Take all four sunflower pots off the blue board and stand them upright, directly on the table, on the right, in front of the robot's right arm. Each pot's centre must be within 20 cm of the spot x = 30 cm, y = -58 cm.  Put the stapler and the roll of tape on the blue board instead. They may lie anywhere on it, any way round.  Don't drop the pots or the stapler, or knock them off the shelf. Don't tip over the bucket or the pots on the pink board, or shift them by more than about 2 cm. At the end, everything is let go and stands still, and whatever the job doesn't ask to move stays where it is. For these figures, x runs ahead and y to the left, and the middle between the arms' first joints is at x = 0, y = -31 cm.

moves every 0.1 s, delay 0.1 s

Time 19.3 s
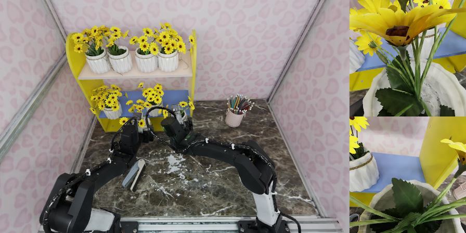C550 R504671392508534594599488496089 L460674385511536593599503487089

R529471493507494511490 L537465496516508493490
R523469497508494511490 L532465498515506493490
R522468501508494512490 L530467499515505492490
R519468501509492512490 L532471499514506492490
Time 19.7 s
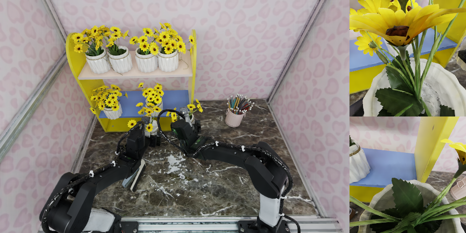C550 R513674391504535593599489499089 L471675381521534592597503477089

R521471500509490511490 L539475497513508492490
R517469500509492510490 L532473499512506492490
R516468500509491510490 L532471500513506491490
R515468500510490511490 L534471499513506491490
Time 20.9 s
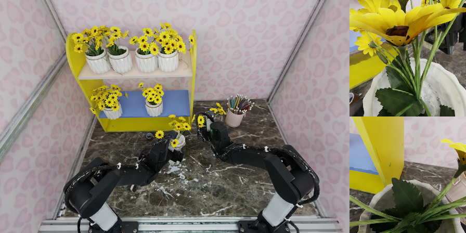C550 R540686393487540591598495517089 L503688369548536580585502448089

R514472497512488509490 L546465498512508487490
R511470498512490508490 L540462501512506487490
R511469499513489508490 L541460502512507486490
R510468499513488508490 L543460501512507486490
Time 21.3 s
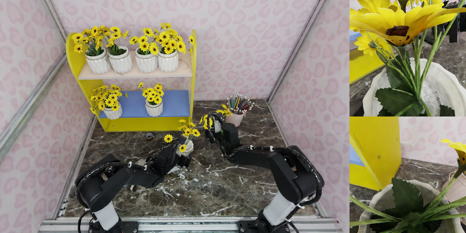C550 R548690393481541589597497522089 L513692364556537575580502440089

R515471498513487508490 L549462499512509486490
R511469498513489507490 L542462499511507486490
R509469498513488506490 L542462499510507486490
R508470499513487505490 L544461500510507486490
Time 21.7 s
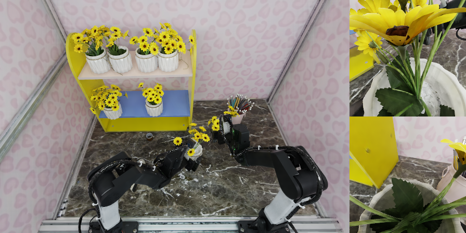C550 R558693393475540588596500527089 L524695360563536568573501432089

R513474499513487505490 L551463498510508486490
R511475499512489504490 L544462499510507486490
R510480498511489504490 L543463498509506486490
R509484498509488503490 L545463498509506486490
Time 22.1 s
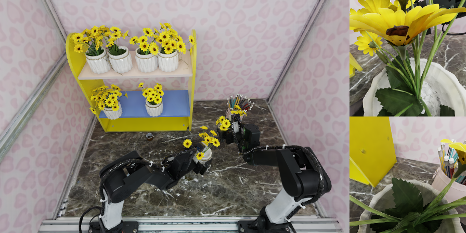C550 R566692393469536588595502532089 L536697356570535562566501425089

R513489498508487503490 L552462497509507485490
R511488498508489502490 L544461497509506485490
R510487498509488502490 L544461497508506486490
R509486499510487502490 L545461497508506486490
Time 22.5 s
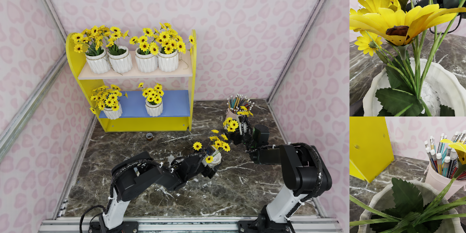C550 R574695393464536586593504537089 L547699352575534556559501420089

R514486500510487502490 L553462496507507486490
R511483502510489501490 L544464496506506487490
R506484503510489501490 L543470494505506488490
R501488503511488501490 L543474494505507489490
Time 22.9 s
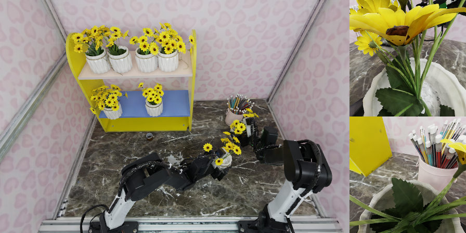C550 R583698393460536585591505541089 L559698349581531550553500415089

R503495503510488501490 L549477494505508489490
R503493502509490501490 L541474494505507489490
R499493503509491500490 L534481496504505489490
R494491503511492500490 L528486498504503489490
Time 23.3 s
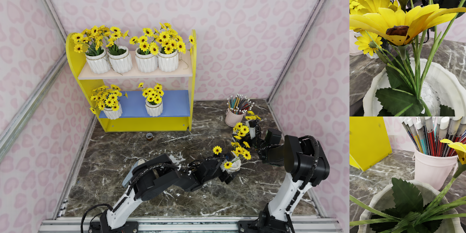C550 R587704393456535582589507545089 L569702345585531543545499411089

R493494503510493500490 L526489501505501489490
R494492502509494500490 L522481502505501488490
R494490502509495500490 L518476503505500487490
R493488502510495500490 L514481503504499489490
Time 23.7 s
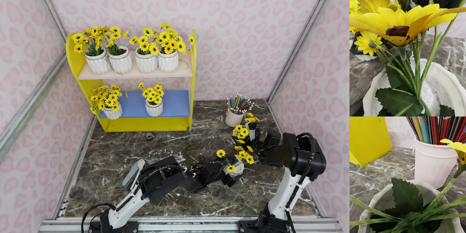C550 R587708393454535582588507547089 L574708344586531541543500410089

R492490502509495500490 L512485504504499489490
R492490501508495501490 L511487503503499491490
R492489501508495501490 L510490503503499492490
R492491500506495501490 L509493503502499494490
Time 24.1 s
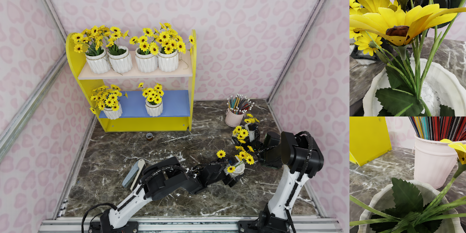C550 R587710394454532583588504547089 L575708344587526541542500409089

R492492500505495501490 L508496502502499494490
R492495499504496501490 L507498502501499495490
R493495499504496501490 L506499502501499496490
R493495498503496502490 L506499501500499497490
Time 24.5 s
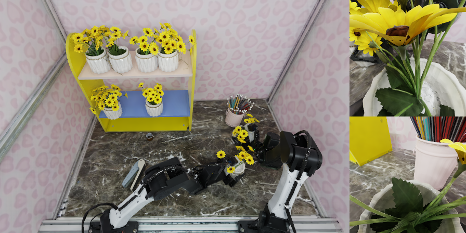C550 R587710394453530583587502548089 L576708344588523541542500409089

R493494498502496502490 L505499501
R493494498501497502490 L505499501
R493494498501497502490 L505499501
R493495498501497502514 L505499501500499498514
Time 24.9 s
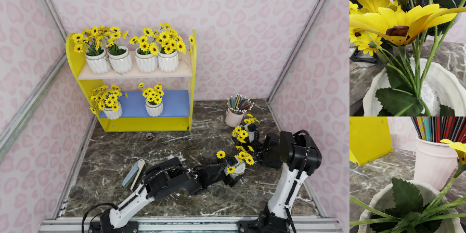C550 R587710395453529583587501549089 L576708344588522541542500409089

R493495498501497502506 L505499501500499498507
R493494498501497502506 L504499501500499498506
R493495497500497502500 L504496501
R492496496500497502500 L504492502
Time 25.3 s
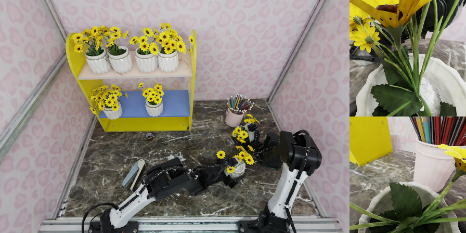C550 R587710395453528584587500549093 L576710344588523541542499409094

R492497496500497502500 L504491502500499497500
R492497496500497502500 L504491502500499497500
R493497496500497502500 L504492502
R492497496499497502500 L504493502
R492497496499497502500 L503493502
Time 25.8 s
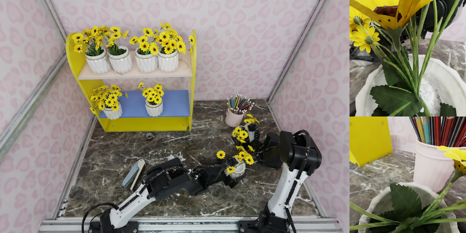C550 R587710395453528584587500549093 L576710344588522541542499409094

R492497496499497502500 L503493502
R492497496499497502500 L503494502
R493497496499497502500 L503494502
R493497496499497502500 L503494502
R494498497499498502500 L503494502
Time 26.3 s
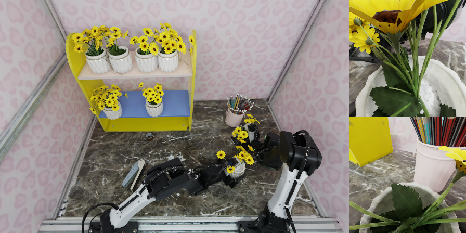C550 R587710395453528583587500549093 L576710344589522541542499409094

R494497497 L503494502
R495497497 L502495502
R496498497 L501497501
R496498497
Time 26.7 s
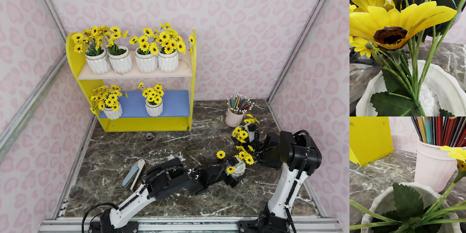C550 R587710395452528583587501550093 L577708344589521541542499409094

R495497497
R495497497
R495497497
R496497497
R495497497
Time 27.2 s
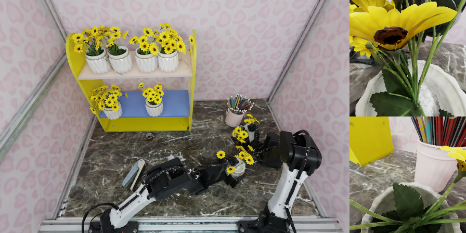C550 R587710395452528583587501550093 L577708344589521541542499409094

R495497497
R495497497
R496498497
R496498497
R497498497
R497498498
R497498498
R503495489498501501500 L490496495500500502500
R510492480497503500500 L479493490499500503500
R514486470496505499500 L467487485498500505500
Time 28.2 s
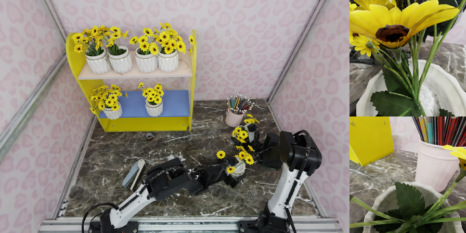C550 R587710393452528583587502550093 L576710344588522541543499410094

R519481467496507498500 L464471483499500503500
R517482470497507498500 L469461485500500501500
R516480474496506498500 L467463491500498500500
R515479476495505498500 L462473494499496502500
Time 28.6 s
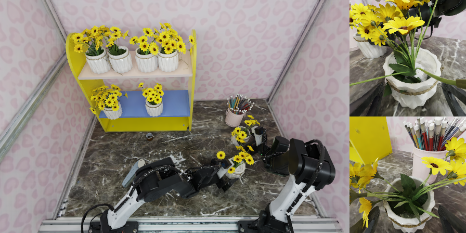C550 R592702384458530585590502544093 L565705339587527541543499410094

R515475475494505498500 L455481497498494504500
R509485480494503498500 L466486500499495503500
R504486485493501500500 L466487506500492501500
R501485490492499501500 L461490514500489501500
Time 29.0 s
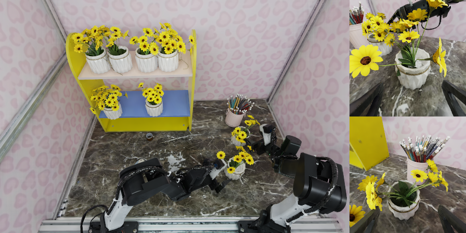C550 R597691379463532587592499539093 L556699336586529543545499411094

R503472495494499501500 L452490518500486501500
R503470498497499500500 L463485517501489499500
R494473498497498500500 L464481517502489497500
R485478497495498501500 L461482516502488497500
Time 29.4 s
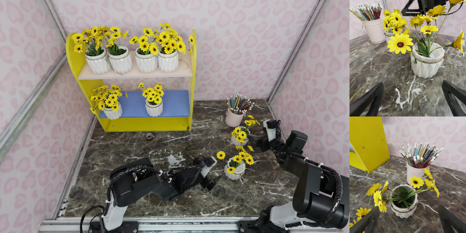C550 R598683378463534586592500539093 L544699340580531552555500416094

R480473499495498501500 L453483517501487498500
R484475500497499500500 L463483515502489498500
R479481502 L463482515502489497500
R472490502496502500500 L460485514502488498500
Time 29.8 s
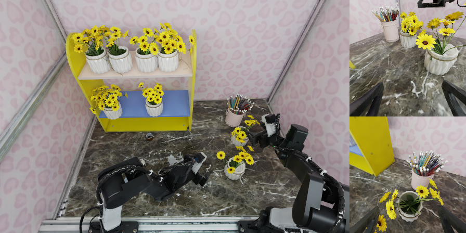C550 R593675378460535585590500543093 L534696345574530561563500423094

R463490503496501501500 L452486515501487499500
R475489503498503500500 L462486513502489498500
R478489505499504500500 L463486513501489498500
R475490507499505500500 L460490512501489499500
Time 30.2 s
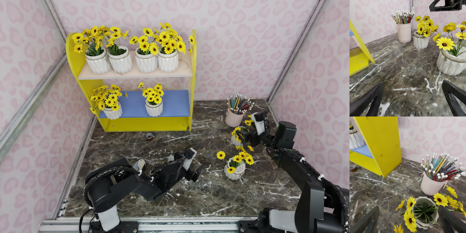C550 R581673378457538582589501546093 L523692349567528568571500430094

R467489508500504500500 L451489515501487499500
R475488507501504500500 L461491512501489500500
R478487509502505500500 L462492511500489500500
R475486510503506500500 L460495510499489501500
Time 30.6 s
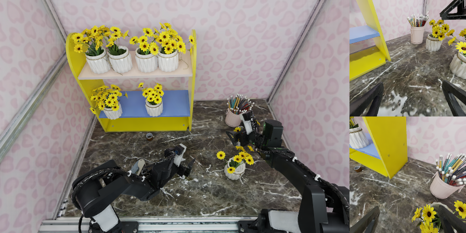C550 R569674379456542580588503547093 L512689354559526577579500439094

R467486511504505500500 L451496512499487501500
R475487511504505500500 L460498509499490501500
R478490513503506500500 L461499507499490502500
R475492514503506500500 L459499507498490502500
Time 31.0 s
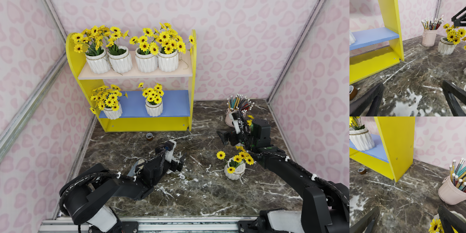C550 R558673379456542579588502548093 L500686358550524583586500448094

R467493514503505501500 L452498510498488502500
R474492512503504501500 L462499507498491501500
R476491513503505501500 L463502506498491502500
R473489514504506501500 L461503506497491502500
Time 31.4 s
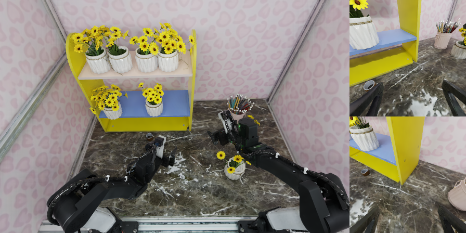C550 R547675380456544579588501548093 L489683363540523589591499459094

R465490515504505501500 L453501508498490502500
R472491512504504502500 L465500504498493502500
R475491514503505502500 L467502503498495502500
R472490514503506502500 L466503504497495502500
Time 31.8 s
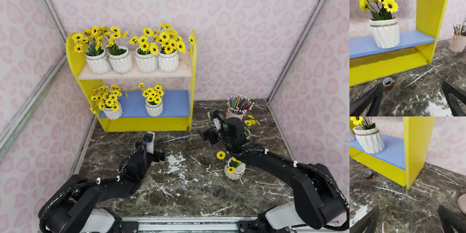C550 R536675382456544578587500549093 L476680367529522593595499470094

R464489516504505502500 L458501506497493502500
R471491511503504502500 L467502503498495502500
R474493513503505502500 L470501502498496502500
R472492514503505502500 L468502504498495502500
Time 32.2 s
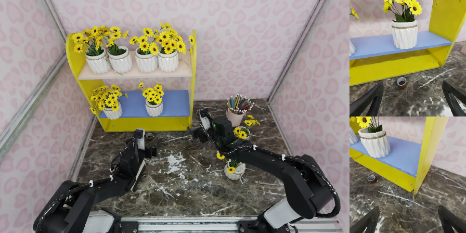C550 R525675384456544579587500549093 L465679371521522595598498479094

R464491516503505502500 L459499507498492502500
R470492511502503502500 L470497504499495502500
R472493511502504502500 L472494505499495502500
R471494513501504501500 L470490508500495502500
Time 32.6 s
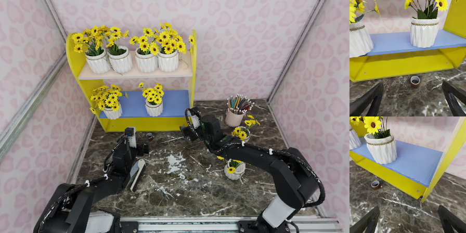C550 R515674387456543579587500549093 L453679374512524596599498488094

R464496514501504500500 L461488511501492502500
R471499509500503500500 L470491507501495502500
R472501508499503500500 L472493507500495502500
R472501511499504500500 L470494509499495501500
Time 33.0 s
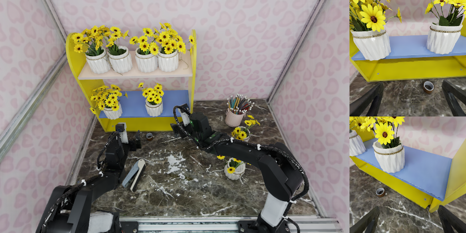C550 R504673390455542579587500549093 L442676378502523597600498498094

R466499514499504500500 L463493511499493501500
R471502509499503499500 L471496508499495501500
R477503507499503499500 L477498506498497501500
R483503508499504499500 L481499505498498501500
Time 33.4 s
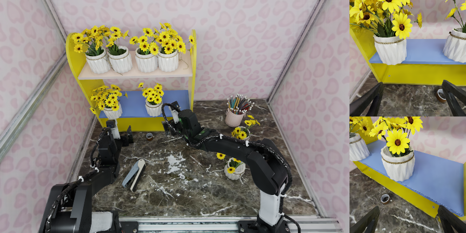C550 R493672393455542579587500549093 L431674381494522597600497507094

R483502509499504499500 L480498505499498502500
R484502508499503500500 L483498504499498502500
R486503505 L487499502
R489503505 L489497502499499502500
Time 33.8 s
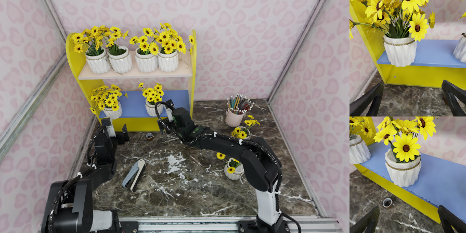C550 R488672395456542579587500549093 L425673383490522597599497511094

R490503504 L490497502
R490502504 L491499502498499501500
R491503504 L490500501
R490503504 L490500501498499501500
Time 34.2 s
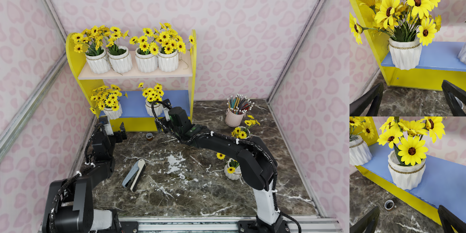C550 R485671395456543579587500549093 L422672385488522597599497513094

R493504504 L492501500
R495503503 L496501499
R498503502 L498502498
R498502503 L498501498
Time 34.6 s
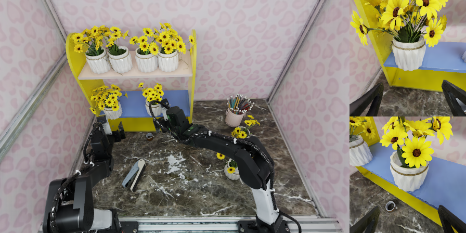C550 R483672396456543579587500549093 L421672385487522597599497514094

R498502503 L498501498
R498502503 L498501498
R498502503 L498501498
R498502503 L498501498
R498502503
R498502503
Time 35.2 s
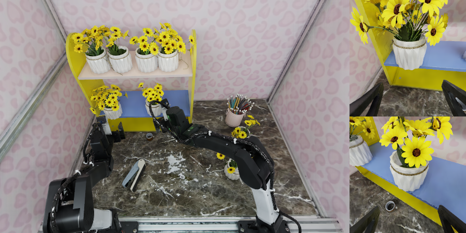C550 R483672396456543579587500549093 L420673385487523596599498514094

R498502503 L500498499
R498502502 L500496500
L500496500
L500495500
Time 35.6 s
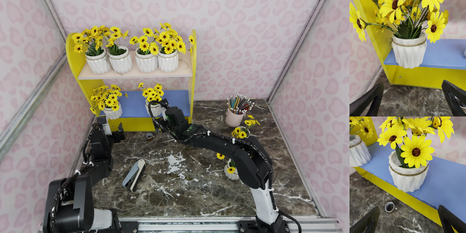C550 R483672397457543580588500547093 L420673385487525596599498514094

L500495500
L500495500
L500495500
L500495500
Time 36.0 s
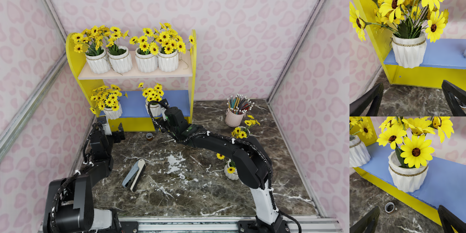C550 R483672397458543580589500547093 L420674385487525596599498514094

L500495500
L500495500
L500495500
L500495500
L500497500
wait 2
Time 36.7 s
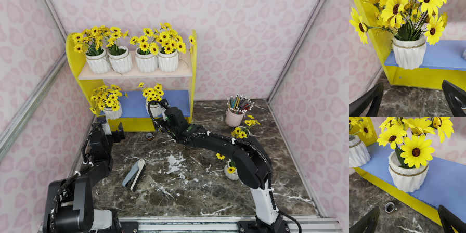C550 R483672397458543580589500547093 L420672385487524596599498514094

hold
R493499512503499501500 L497498515
R487499524506499503500 L495498530
R488499522506499503500 L495500528
R487500524507499503500 L494505530
R488495530509499504500 L494505532498500500500
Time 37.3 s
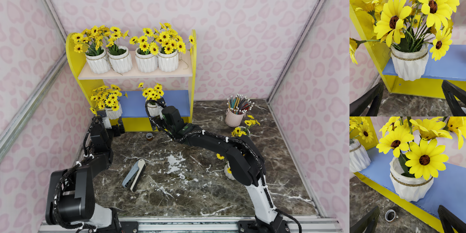C550 R478674401457540581588501547093 L419670392487523597599498514094

R491490527509500504500 L495504527
R494493523507500503500 L495506525
R495495520505499501500 L496511522
R492494522504499502500 L495514526497500500500
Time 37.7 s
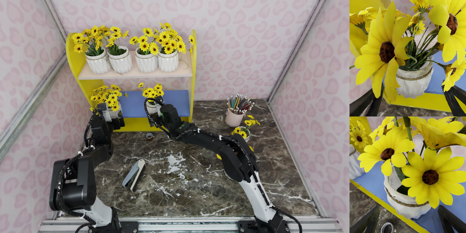C550 R475674408456534583588501547093 L418668401487521597599499514094

R492498523503499501500 L495515525498500500500
R494503522 L496514522
R495507518501499498500 L496512520
R497509513500498497500 L497508517500500500500
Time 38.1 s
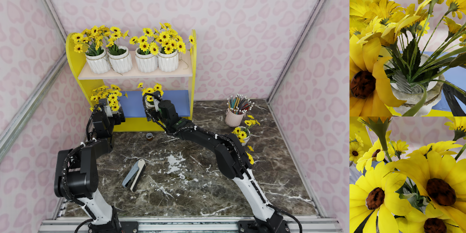C550 R471671415455528585589502546093 L417669409487521597599499514094

R498509511500498497500 L498509514
R499508510500498497500 L498510512
R499507510 L498510511
R500508510 L498509511500500500500
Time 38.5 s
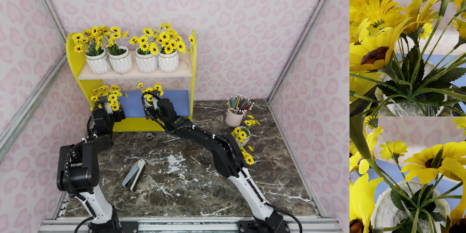C550 R469672418455527585588502547094 L416669413487521597599499514094

R500508509 L498510511
R502508507 L499511508
R503508505 L499510505
R502507502 L499510503
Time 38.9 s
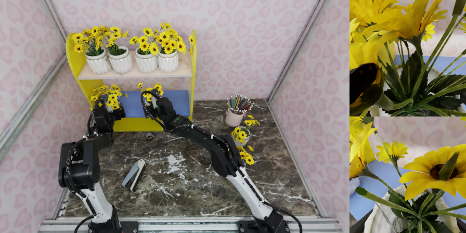C550 R468673420454527585588502547094 L416670416487520597599499514094

R501506501 L499512502498500500500
R501506501 L500512502
R501505501 L500512502
R501505501 L500512502
R501505501 L499512502
R501505501 L500512502
